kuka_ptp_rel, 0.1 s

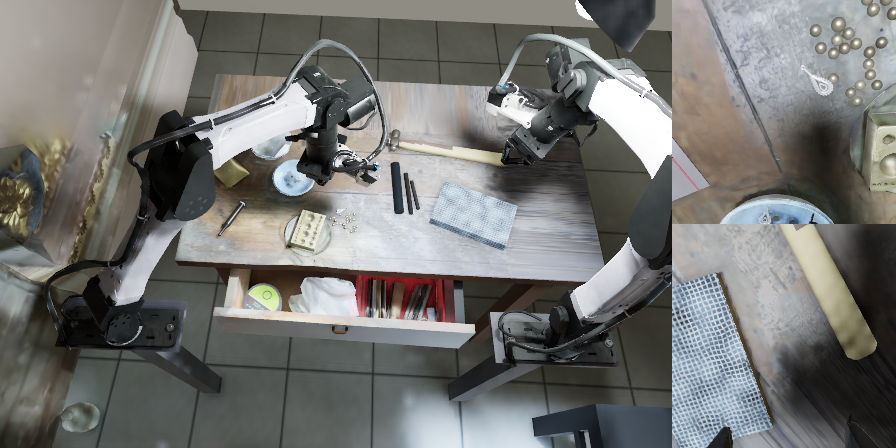R joints 7 96 78 -60 -12 -43, 340 -324 135, 17 23 -96, 78 -63 -1, 50. L joints -50 136 126 -79 0 60, 301 45 79, 1 -1 -100, -94 33 -1, 18. Camera -214 8 886, 45 1 -89, 3 -100 1

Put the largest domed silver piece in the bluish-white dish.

R: GRIP(49.9)
L: PTP_REL {A1 -1.60, A2 1.67, A3 2.78, A4 -1.18, A5 0.05, A6 -4.24}
L: GRIP(17.2)
